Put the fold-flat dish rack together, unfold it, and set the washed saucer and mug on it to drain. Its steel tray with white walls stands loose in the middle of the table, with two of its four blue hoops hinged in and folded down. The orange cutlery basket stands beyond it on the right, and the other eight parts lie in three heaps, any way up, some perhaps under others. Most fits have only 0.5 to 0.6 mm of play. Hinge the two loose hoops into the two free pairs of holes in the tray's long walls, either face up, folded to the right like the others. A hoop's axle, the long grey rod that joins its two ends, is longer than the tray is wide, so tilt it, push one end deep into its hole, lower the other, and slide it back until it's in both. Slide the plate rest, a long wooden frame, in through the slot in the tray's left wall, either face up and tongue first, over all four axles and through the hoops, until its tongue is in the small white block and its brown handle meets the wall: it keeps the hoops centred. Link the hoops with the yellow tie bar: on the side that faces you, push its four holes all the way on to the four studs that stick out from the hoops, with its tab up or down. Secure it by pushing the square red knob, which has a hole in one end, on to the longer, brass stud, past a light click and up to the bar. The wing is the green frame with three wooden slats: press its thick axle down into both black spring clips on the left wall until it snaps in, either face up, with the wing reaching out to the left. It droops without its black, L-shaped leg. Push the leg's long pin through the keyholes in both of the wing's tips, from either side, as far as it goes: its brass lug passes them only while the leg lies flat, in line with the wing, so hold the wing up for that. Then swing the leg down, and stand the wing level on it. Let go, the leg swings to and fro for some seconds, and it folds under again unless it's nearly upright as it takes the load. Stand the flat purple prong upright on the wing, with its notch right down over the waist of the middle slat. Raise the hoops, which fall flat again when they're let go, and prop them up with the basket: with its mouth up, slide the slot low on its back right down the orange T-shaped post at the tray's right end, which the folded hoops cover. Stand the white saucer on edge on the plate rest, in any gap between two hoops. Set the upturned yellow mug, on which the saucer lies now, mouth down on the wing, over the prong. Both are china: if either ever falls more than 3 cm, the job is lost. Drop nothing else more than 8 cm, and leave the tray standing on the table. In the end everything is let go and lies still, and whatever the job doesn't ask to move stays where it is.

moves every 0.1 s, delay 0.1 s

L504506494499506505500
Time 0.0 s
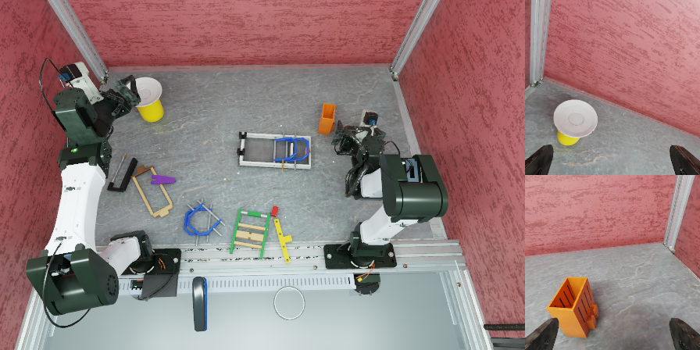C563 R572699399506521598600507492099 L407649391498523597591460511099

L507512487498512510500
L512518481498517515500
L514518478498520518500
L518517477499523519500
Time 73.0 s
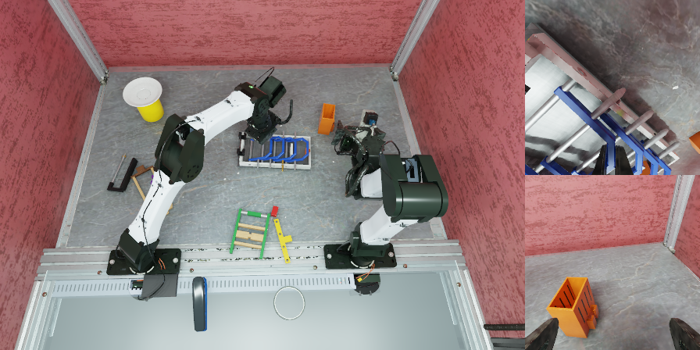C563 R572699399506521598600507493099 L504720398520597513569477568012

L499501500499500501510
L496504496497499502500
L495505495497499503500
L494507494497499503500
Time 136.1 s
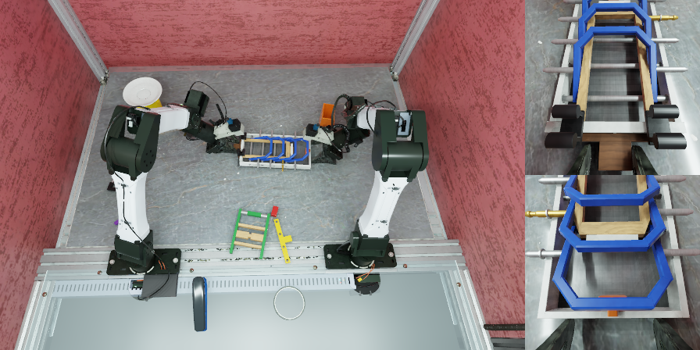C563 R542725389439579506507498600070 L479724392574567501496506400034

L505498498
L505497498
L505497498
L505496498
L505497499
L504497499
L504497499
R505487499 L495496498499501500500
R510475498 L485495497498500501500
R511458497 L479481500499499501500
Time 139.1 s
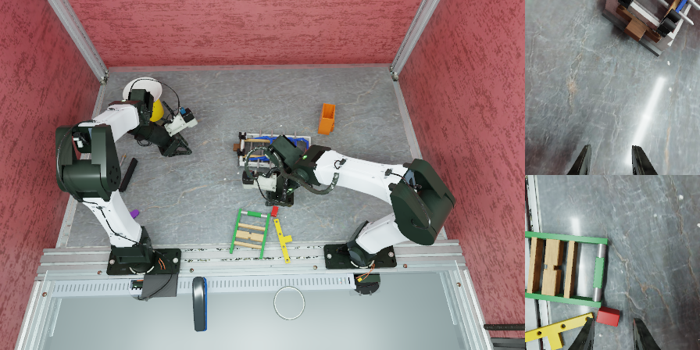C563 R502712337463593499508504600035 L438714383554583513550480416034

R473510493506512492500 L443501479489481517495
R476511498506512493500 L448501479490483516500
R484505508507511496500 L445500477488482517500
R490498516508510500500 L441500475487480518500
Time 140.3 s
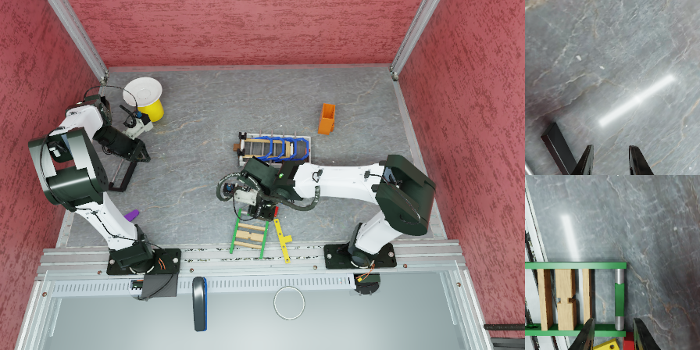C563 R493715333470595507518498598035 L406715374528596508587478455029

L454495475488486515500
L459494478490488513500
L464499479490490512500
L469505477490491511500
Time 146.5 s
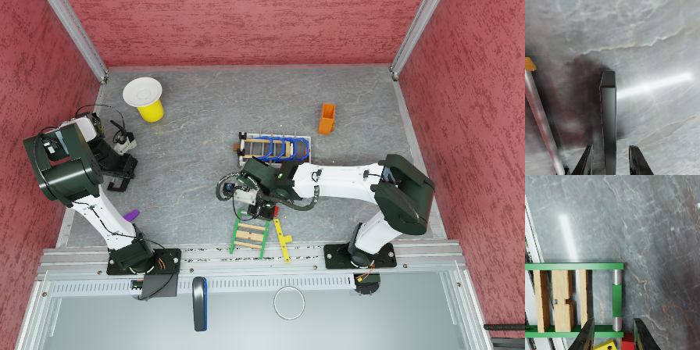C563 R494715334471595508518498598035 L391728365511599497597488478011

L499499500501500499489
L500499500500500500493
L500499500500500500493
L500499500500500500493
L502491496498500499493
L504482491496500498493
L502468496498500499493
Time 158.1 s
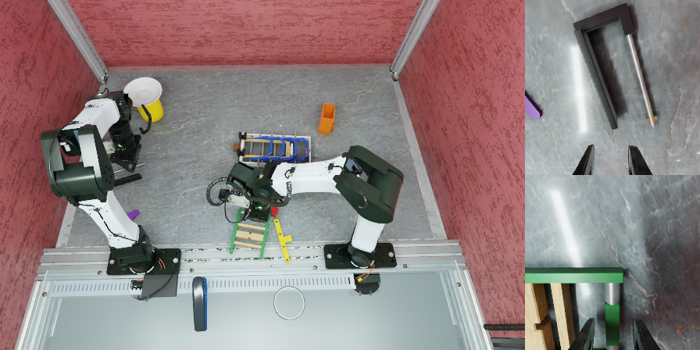C563 R494727335486599505517498598035 L398715366489598481494518598028

L498501499500481506500
L498504499500485506500
L498505499500486505500
L497505499500490505500
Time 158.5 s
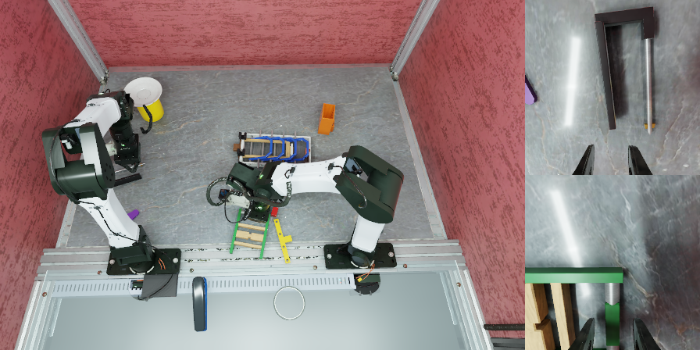C563 R494727335486599505517498598035 L398716366490597480476518596028

L497504499499494504500
L496502499499497504500
L496501499499499503500
L496500500500499503500
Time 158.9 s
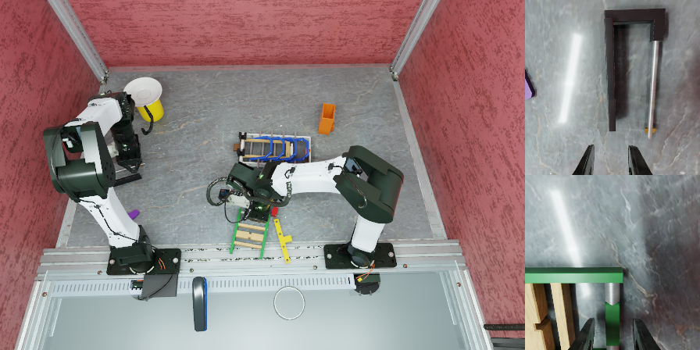C563 R494727335486599505517498598035 L398717366490597479471518594028

L496500500500500503500
L496500500
L497500500
hold
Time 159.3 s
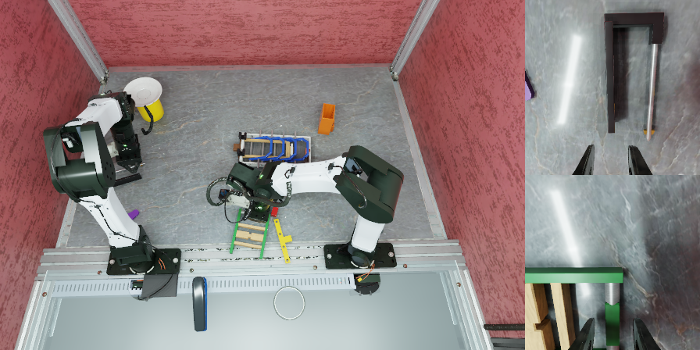C563 R494727335486599505517498598035 L398717366488597479471517594028

hold
hold
hold
hold
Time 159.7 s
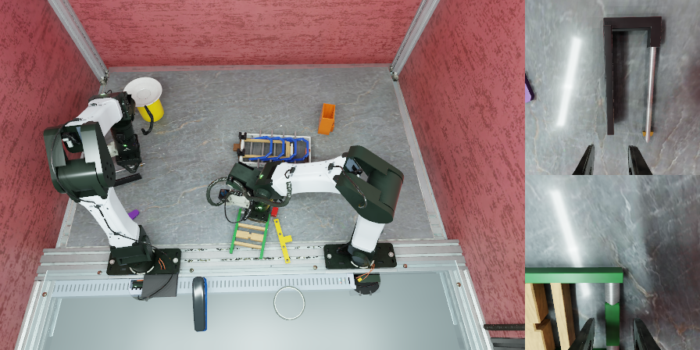C563 R494727335486599505517498598035 L397717366487597479471517594028

R499501500
R499502500
R499503500
R499505500
R500506500
R500507499500500499500
R500506499
R499505500
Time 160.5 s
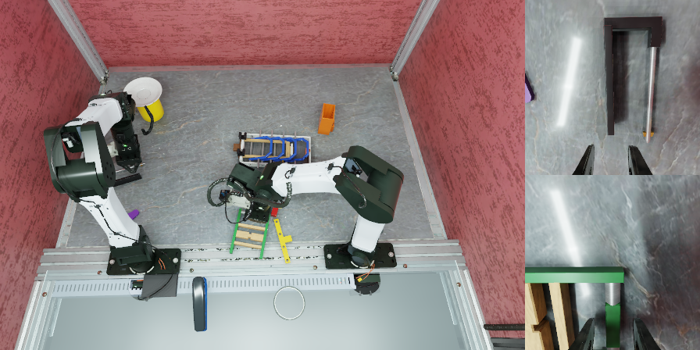C563 R494727335486599505517498598035 L397717366487597479471517594028

R499505500500501499466
R500505500500501499466
R500505500500501499486
R500504500500501499490
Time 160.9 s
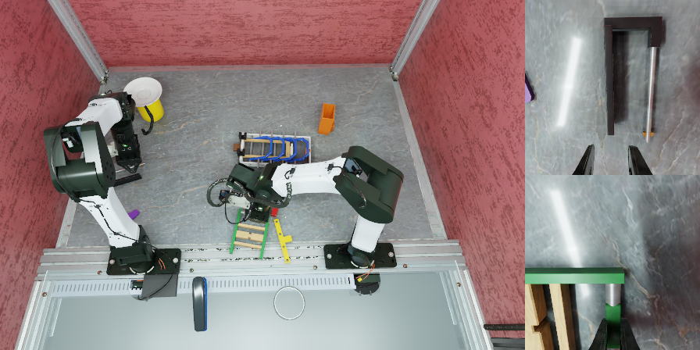C563 R494727335486599505517498598012 L397717366487597479471517594028

R500504500500501499490
R500504500500500499490
R505497498499500497490
R509489495498500495490
R505474498499500497490
R499460501500501500490
R495462503
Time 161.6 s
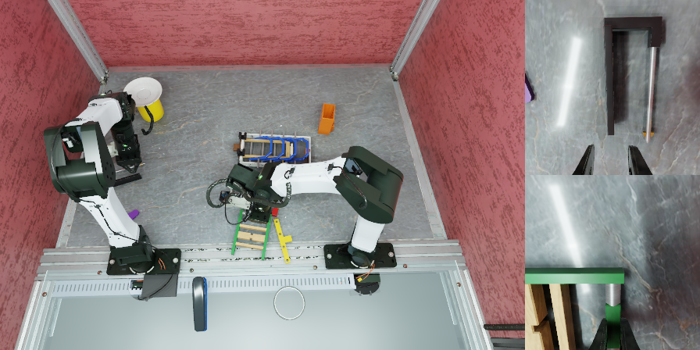C563 R495726334490599504517498599012 L397717366487597479471517594028

R495469502501501504490
R500479500
R502484499
R500484500
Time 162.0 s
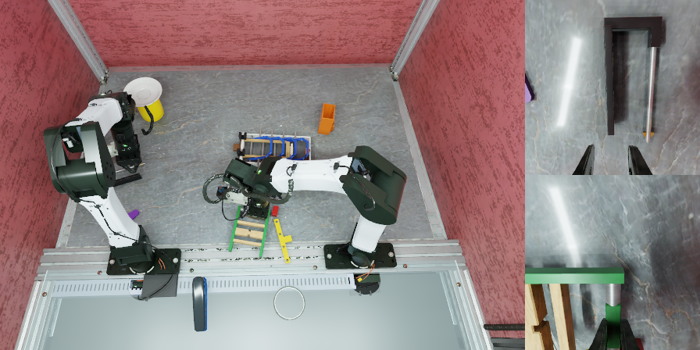C563 R494721335489599505517497598012 L397717366487597479471517594028

R499484500500500503490
R498486501500500503490
R497489501
R497495501
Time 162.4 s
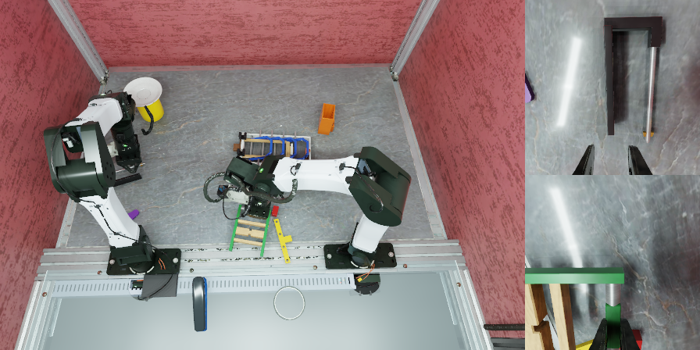C563 R494718335488599506517497598012 L397717366487597479471517594028

hold
hold
hold
hold
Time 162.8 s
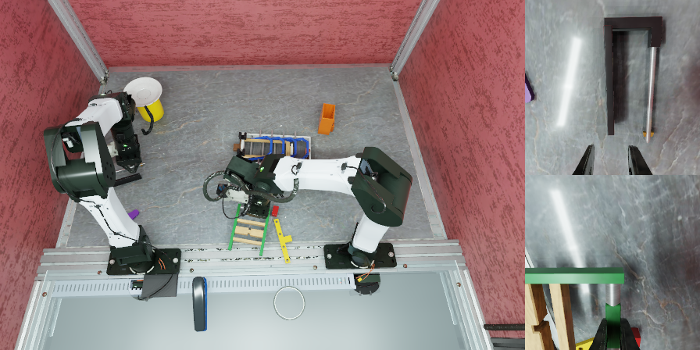C563 R494717335488599505517497598012 L397717366487597479471517594028

hold
hold
hold
hold
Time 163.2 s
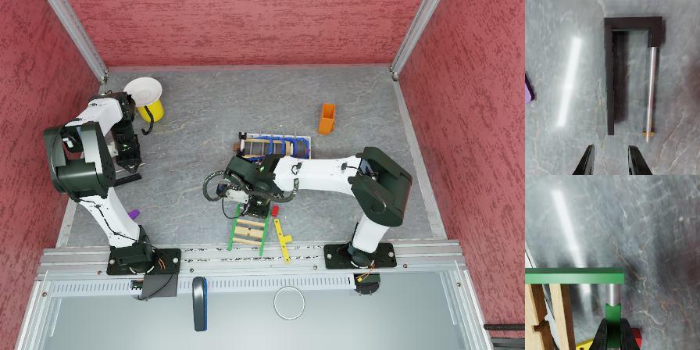C563 R493717335487599505517497598012 L397717366487597479471517594028

R499498511501508501490
R498496523501516501490
R497493531502522501490
R497494535502526500490
R499497533501526499490
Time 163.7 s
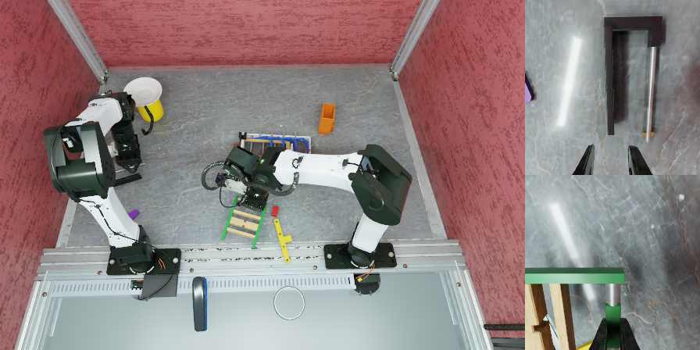C563 R491714341484598507530498595012 L397717366487597479471517594028

R501499532501527498490
R502499532501527498490
R502499532501528497490
R502499533501528497490
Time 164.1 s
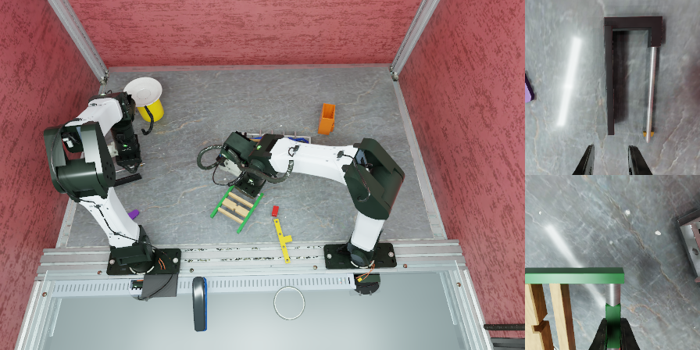C563 R489711351485598511555499583012 L397717366487597479471517594028

R502498534502528498490
R503498533502528498490
R503498533502528497490
R502498533502528497490
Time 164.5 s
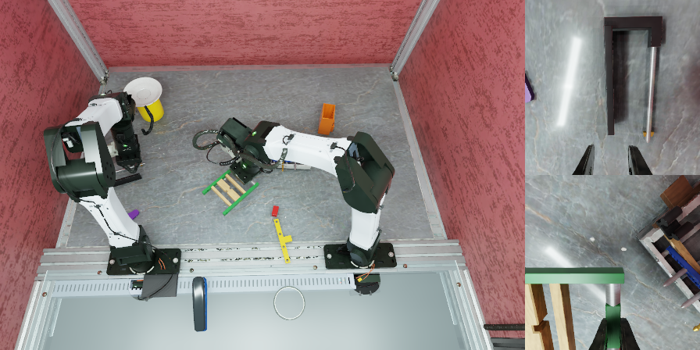C563 R487708361487598516575499567012 L397717366487597479471517594028

R503499534502528497490
R505499533501529497490
R506499533501529497490
R505499533502529497490
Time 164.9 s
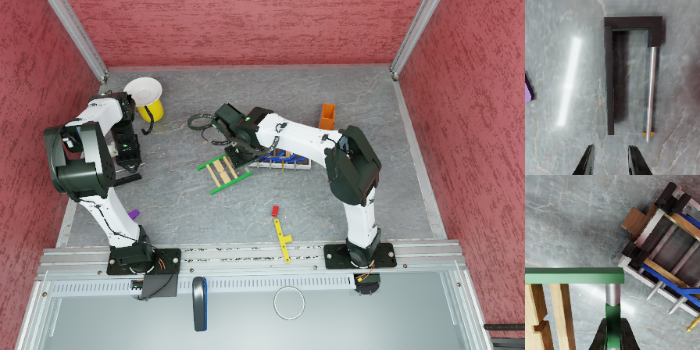C563 R485706369490598519588500548012 L397717366487597479471517594028

R506500533502529497490
R506500532502528496490
R507500532501528496490
R509503522501521496490
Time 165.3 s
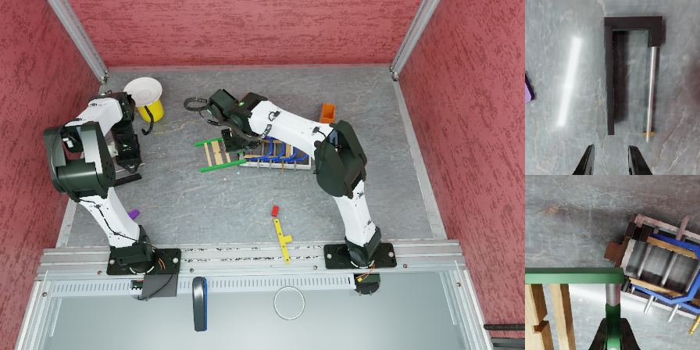C563 R482703381494597522598502521012 L397717366487597479471517594028

R510505520501520495490
R510507518501519495490
R507507520501518495490
R508509516501514495490
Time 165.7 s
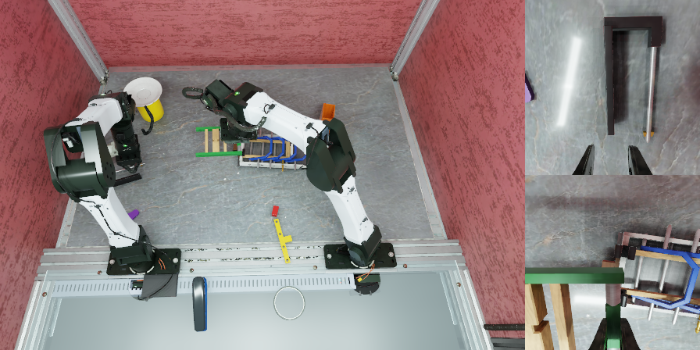C563 R481702386496597523600503505012 L397717366487597479471517594028

R510513510501510495490
R510515506501507494490
R509517505501505495490
R509520505501504494490
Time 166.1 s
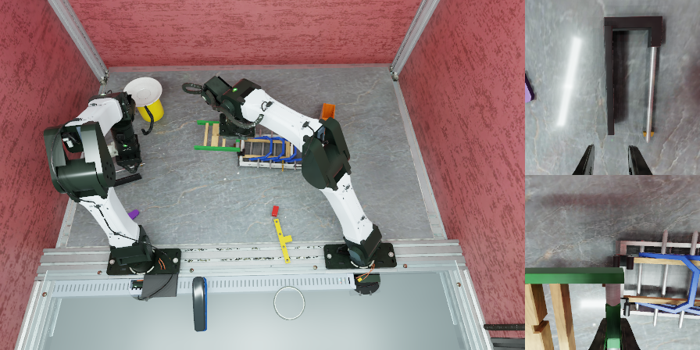C563 R481702388497597523600503498012 L397717366487597479471517594028

R509523505501504494490
R508523506501504495490
R507521507502504495490
R507518507502503495490
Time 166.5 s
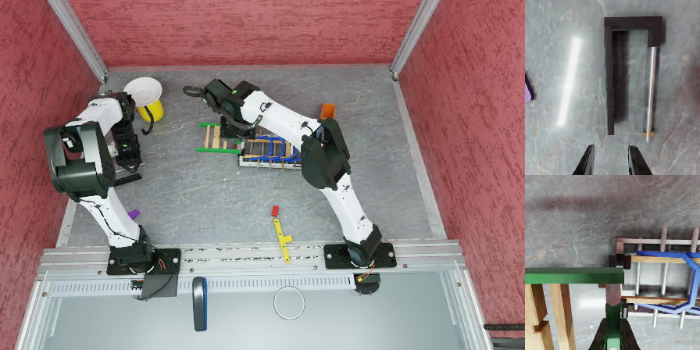C563 R482705387499598521600502497012 L397717366487597479471517594028

R507515507502503495490
R507514507502503495490
R507514506502503495490
R507513506502503495490
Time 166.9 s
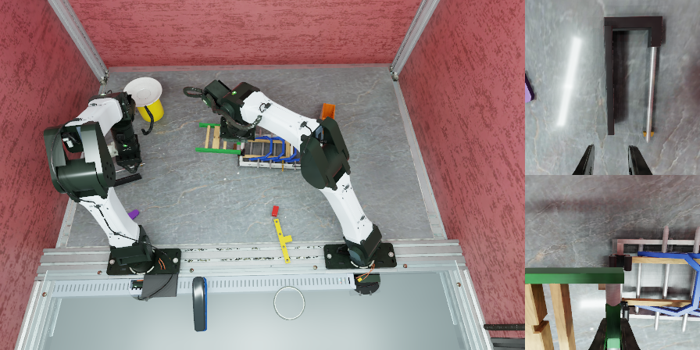C563 R482706388499598522600502496012 L397717366487597479471517594028

R507511505502502496490
R505507503501501497490
R503503503
hold
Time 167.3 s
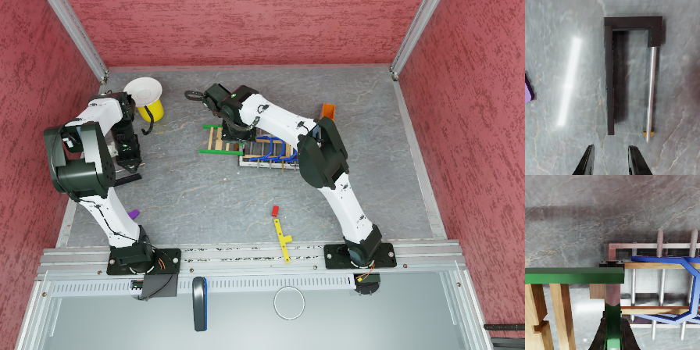C563 R484709389504597523600498494012 L397717366487597479471517594028

hold
hold
R499499499
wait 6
R499499500
R498500501
R497501500
R496502499501499500490
R495502500
R497503501
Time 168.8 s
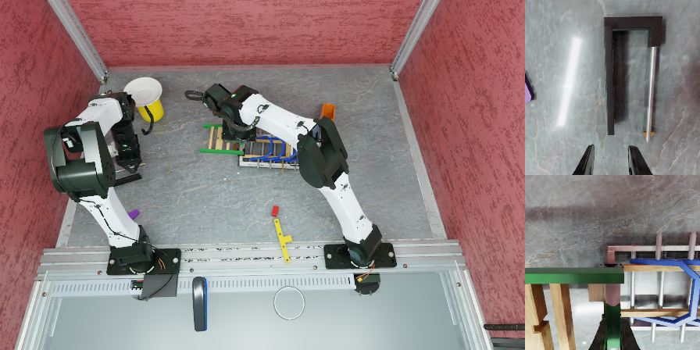C563 R484709389503597524600498494012 L397717366487597479471517594028

R498504502
R498505502
R498506501
R498506501
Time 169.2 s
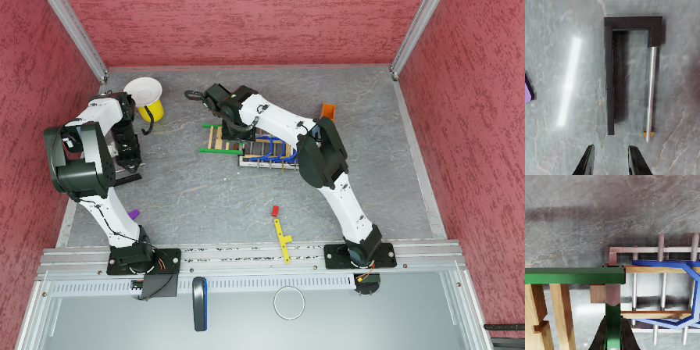C563 R483709390503597524600498494012 L397717366487597479471517594028

R499506501
R499507501
R500508500
R502510498
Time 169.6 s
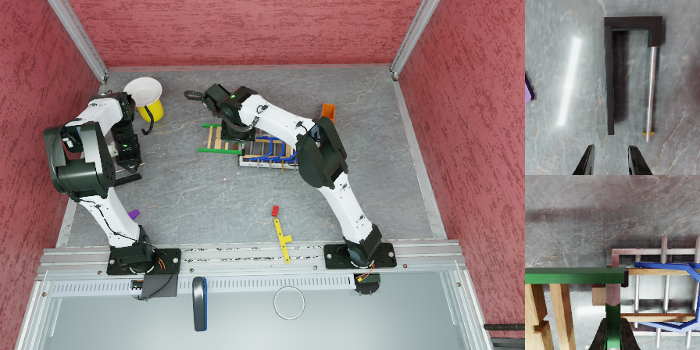C563 R483710390502597525600499494012 L397717366487597479471517594028

R502509498
R502507498
R500503500
R500502500
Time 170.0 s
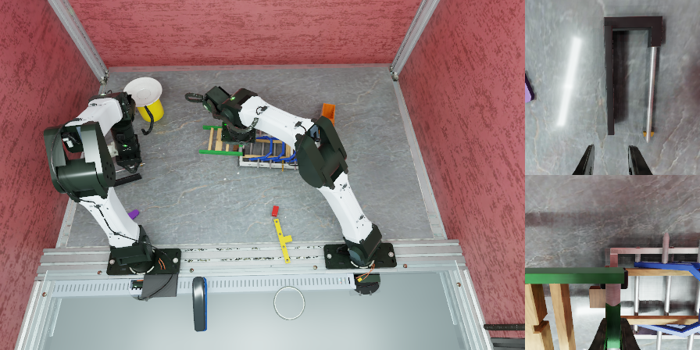C563 R483712390503597524600498494012 L397717366487597479471517594028

R501502499
R501503499
R501503499
R501502499
hold
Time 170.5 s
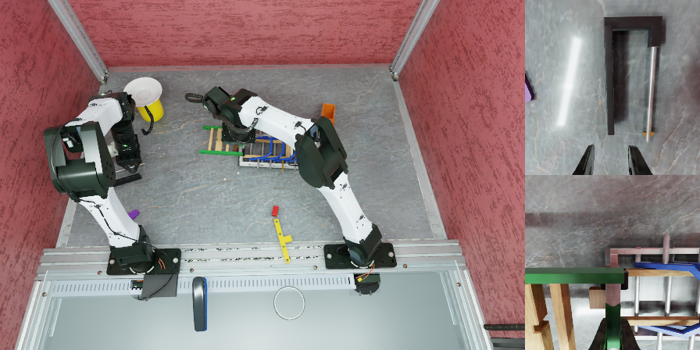C563 R483712390503597524600498494012 L397717366487597479471517594028

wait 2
R501501501
R502501502
R502501502
R501501502
R502500503
R502500503499500500490
R502501502498500500490
R501501500497499500490
R500501499496499500490
R500501499495499501490
R500502499494500501490
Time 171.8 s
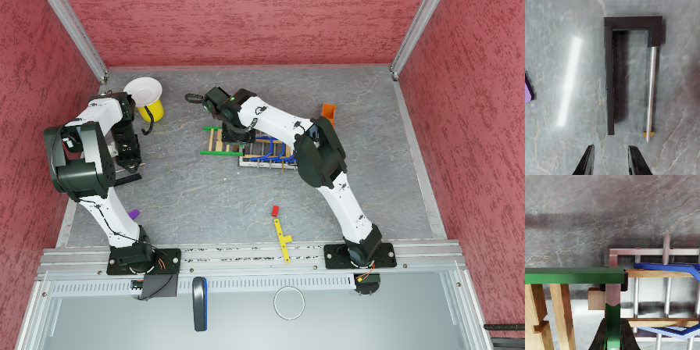C563 R483713390504597523600497495012 L397717366487597479471517594028

R501502499493500501490
R500502499493500502490
R499502499494500502490
R497504501495500503490
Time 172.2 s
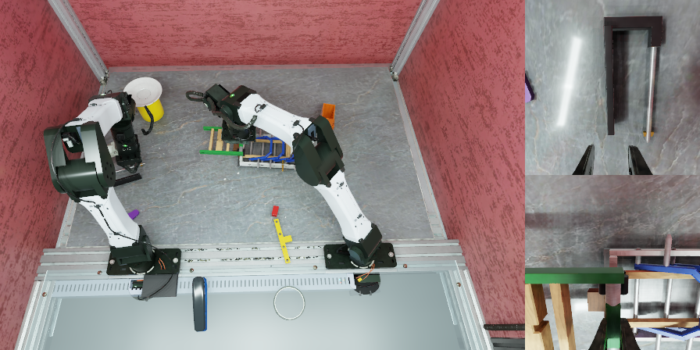C563 R483713391504598519600497495012 L397717366487597479471517594028

R496505504496500503490
R496509503497501503490
R496512502498501503490
R495515501
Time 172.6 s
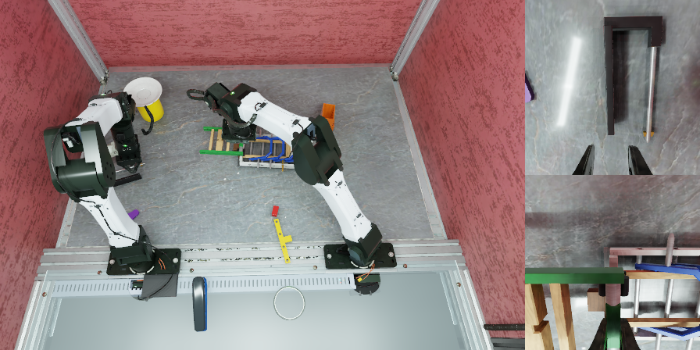C563 R483713391504599517600497495012 L397717366487597479471517594028

R494519500499500502490
R495522499
R497523498498500501490
R498519498
